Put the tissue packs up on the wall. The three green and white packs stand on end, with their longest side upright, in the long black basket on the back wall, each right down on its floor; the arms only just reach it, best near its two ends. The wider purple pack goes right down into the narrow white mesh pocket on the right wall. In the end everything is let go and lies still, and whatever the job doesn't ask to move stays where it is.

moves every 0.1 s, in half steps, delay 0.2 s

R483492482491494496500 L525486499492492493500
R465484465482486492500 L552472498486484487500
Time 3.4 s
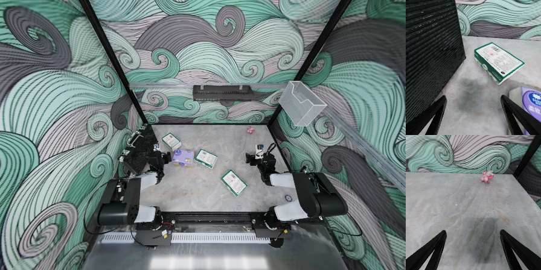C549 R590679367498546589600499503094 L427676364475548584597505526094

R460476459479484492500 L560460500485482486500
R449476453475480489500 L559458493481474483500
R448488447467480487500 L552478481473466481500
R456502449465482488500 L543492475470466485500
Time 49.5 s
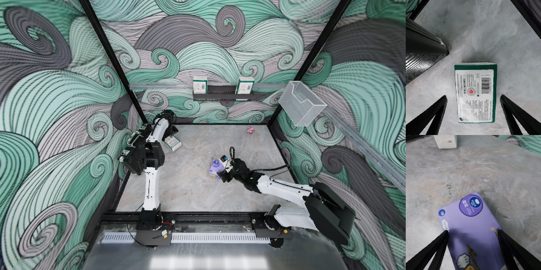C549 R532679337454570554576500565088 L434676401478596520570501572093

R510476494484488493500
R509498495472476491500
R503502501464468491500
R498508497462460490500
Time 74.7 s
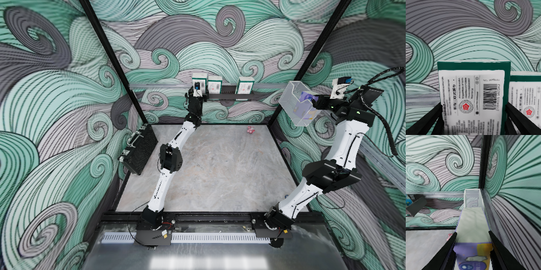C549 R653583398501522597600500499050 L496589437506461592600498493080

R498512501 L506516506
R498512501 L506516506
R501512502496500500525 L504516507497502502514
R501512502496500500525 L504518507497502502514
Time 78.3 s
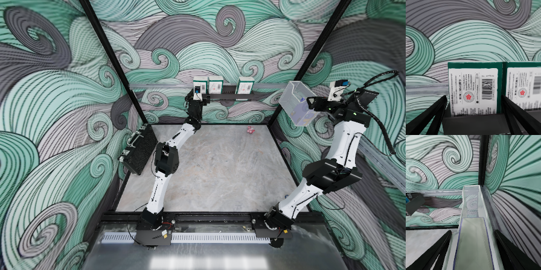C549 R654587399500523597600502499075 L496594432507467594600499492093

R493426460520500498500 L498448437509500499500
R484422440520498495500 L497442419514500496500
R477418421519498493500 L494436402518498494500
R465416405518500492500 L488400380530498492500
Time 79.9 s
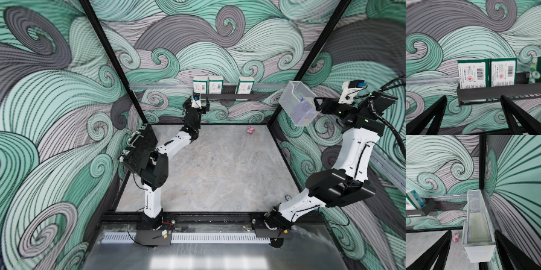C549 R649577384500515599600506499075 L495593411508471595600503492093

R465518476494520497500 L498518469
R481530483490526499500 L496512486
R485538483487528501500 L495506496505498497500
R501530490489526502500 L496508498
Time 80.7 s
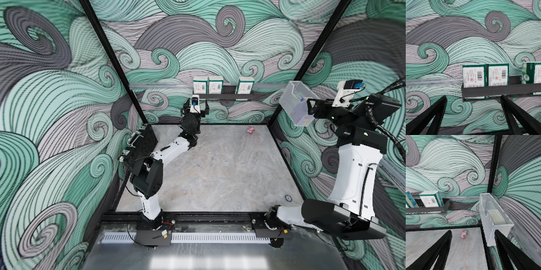C549 R627571370505513599600501495075 L494591402507466594600502493093

R514530501489520502500 L501506502
R515528503491520501500 L501506502
R516530504491518501500 L502506503
R517528506491518501500 L502508503
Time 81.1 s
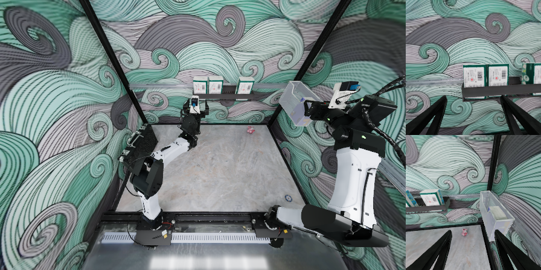C549 R623571367508514599600501492075 L494591402507465593600501493093

R517528506491518501500 L502508503
R521526508491516501500 L502508503
R525526511491516501500 L502508503
R527526514491514501500 L502508503
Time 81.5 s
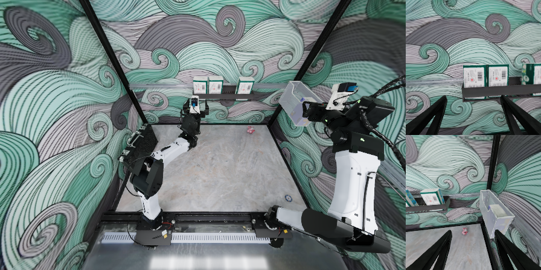C549 R621572365510515598599501490075 L494591401507464593600501493093

R528526516492514502500 L502508503
R526524517494512501500 L502508503
R526522517493512500500 L502508503
R523522516493510500500 L502508503
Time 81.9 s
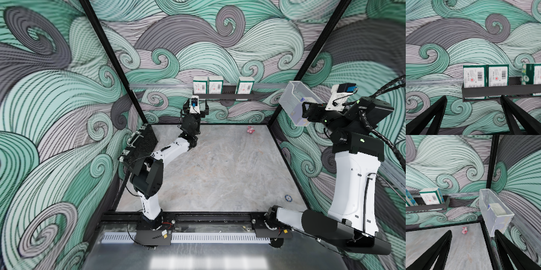C549 R621572365512516598599502488075 L494591401507464593600501493093

R519520517496508500500 L502506503
R512512512 L502506503
R505504504 L502506503
R501496502 L502506503
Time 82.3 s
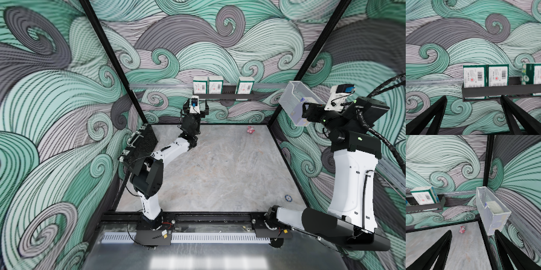C549 R624575366516519597599502483075 L494591401507465593600501493093

R500496500 L502506503
R498496501 L501504502
R498496501
R498496501
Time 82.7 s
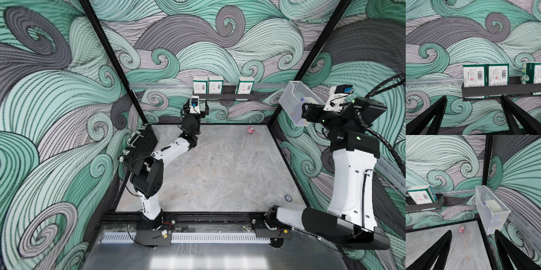C549 R624576367517519597598501482075 L494592402507465593600501493093

hold
hold
hold
hold
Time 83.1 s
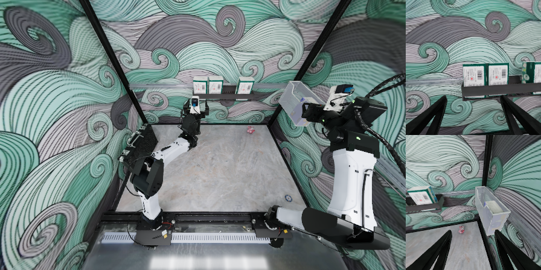C549 R625575367517519597598501482075 L494592402507465594600501493093

hold
hold
hold
hold
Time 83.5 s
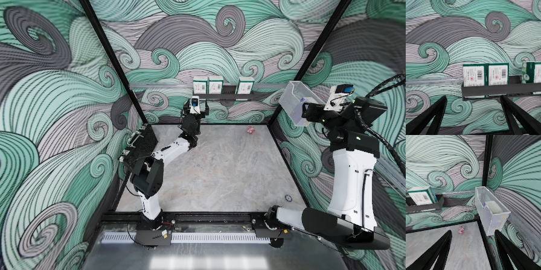C549 R625575367517518597598501482075 L494592402507465594600501493093

hold
hold
hold
hold
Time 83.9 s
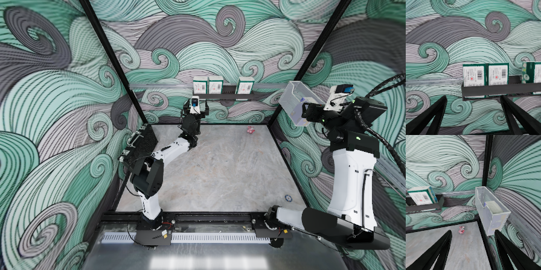C549 R625575367517518597598501482075 L494592402507465594600501493093

hold
hold
hold
hold
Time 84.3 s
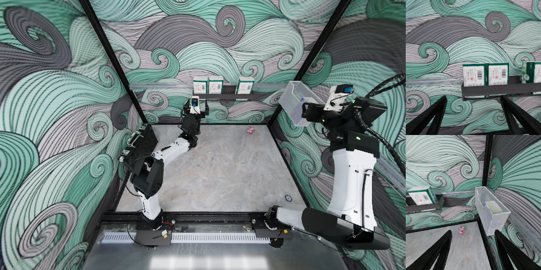C549 R625575367517518597598501482075 L494592402507465594600501493093

done
